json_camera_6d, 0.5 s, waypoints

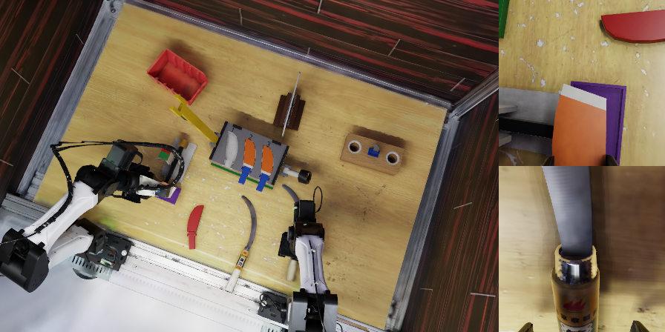R 136 252 1424, -2 35 93, 97 22 -6, 61. L -265 58 1398, 53 16 84, -25 97 -2, 31. Camera 1469, 0 -21 -98
{"right": {"position": [0.136, 0.252, 1.424], "rotation": [0.231, -0.908, 0.350, 0.973, 0.225, -0.060], "gripper": 0.061}, "left": {"position": [-0.265, 0.058, 1.398], "rotation": [0.813, 0.198, -0.548, -0.250, 0.968, -0.022], "gripper": 0.031}}

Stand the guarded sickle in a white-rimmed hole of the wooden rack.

{"right": {"position": [0.133, 0.259, 1.425], "rotation": [0.213, -0.902, 0.374, 0.977, 0.209, -0.051], "gripper": 0.062}, "left": {"position": [-0.265, 0.058, 1.399], "rotation": [0.814, 0.197, -0.547, -0.250, 0.968, -0.024], "gripper": 0.000}}
